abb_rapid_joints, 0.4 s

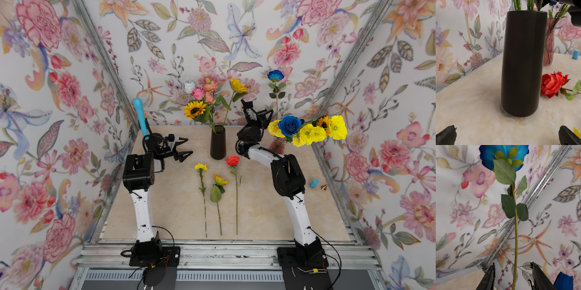R joints 27 137 105 74 68 -74, 566 -192 306, 66 -70 25, -69 -46 55, 38. L joints 8 135 72 64 77 -3, 503 211 112, 37 -93 0, -93 -37 2, 93. Camera -117 55 881, 63 -1 -77, 0 -100 1
T_ROB_R: MoveAbsJ [26.9,137.1,105.3,73.5,68.3,-74.3], vmax, fine, tool0;
T_ROB_R: g_MoveTo 37.5;
T_ROB_L: MoveAbsJ [7.8,135.1,72.4,64.2,76.7,-2.8], vmax, fine, tool0;
T_ROB_L: g_MoveTo 93.3;

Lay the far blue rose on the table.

T_ROB_R: MoveAbsJ [20.9,138.6,114.8,58.0,63.1,-65.6], vmax, fine, tool0;
T_ROB_R: g_MoveTo 36.4;
T_ROB_L: g_MoveTo 93.4;
